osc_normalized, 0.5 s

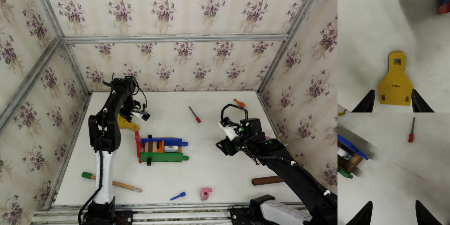R 279 -199 150, 55 36 -75, 55 -84 0, 62. L 473 241 96, 6 -2 -100, -86 51 -6, 53. Camera -149 59 875, 64 -2 -77, -2 -100 0

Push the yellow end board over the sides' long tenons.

[-0.003, -0.053, -0.003, 0.008, -0.028, 0.035, -0.32, -0.001, -0.006, -0.053, 0.008, 0.000, -0.015, -0.14]
